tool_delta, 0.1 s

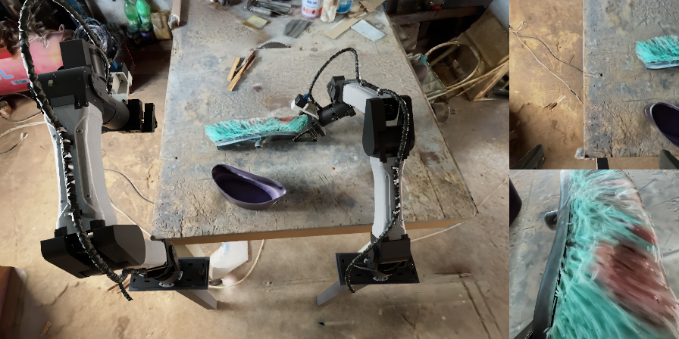R 130 804 607, -81 57 -11, 1 21 98, 77. L -285 540 430, 1 90 44, 100 -2 2, 93. Camera 839, -1 87 50, 100 1 0

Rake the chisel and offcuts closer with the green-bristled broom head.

R516489526506502495496 L500500500
